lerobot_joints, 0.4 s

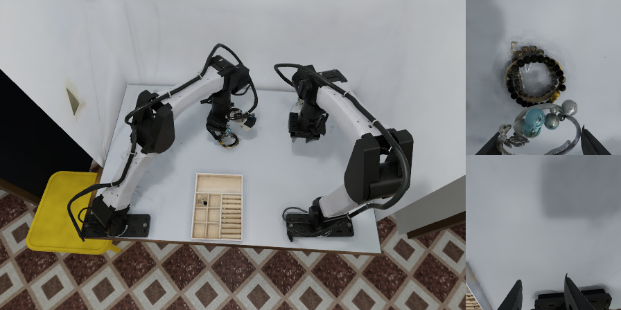R joints 13 85 68 -74 1 19, 238 -254 135, -1 -1 -100, -10 -99 1, 35. L joints -43 142 133 -90 5 62, 316 -3 69, -16 5 -99, -95 25 17, 67. Camera -196 -45 872, 46 0 -89, 0 -100 0
{"right_j1.pos": 12.8, "right_j2.pos": 85.2, "right_j3.pos": 68.1, "right_j4.pos": -74.2, "right_j5.pos": 0.6, "right_j6.pos": 19.0, "right_grip.pos": 39, "left_j1.pos": -43.2, "left_j2.pos": 142.4, "left_j3.pos": 133.1, "left_j4.pos": -90.0, "left_j5.pos": 4.8, "left_j6.pos": 62.1, "left_grip.pos": 73}

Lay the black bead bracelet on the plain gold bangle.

{"right_j1.pos": 12.8, "right_j2.pos": 85.2, "right_j3.pos": 68.1, "right_j4.pos": -74.2, "right_j5.pos": 0.6, "right_j6.pos": 19.0, "right_grip.pos": 39, "left_j1.pos": -44.8, "left_j2.pos": 145.4, "left_j3.pos": 136.9, "left_j4.pos": -90.7, "left_j5.pos": 5.1, "left_j6.pos": 60.7, "left_grip.pos": 68}
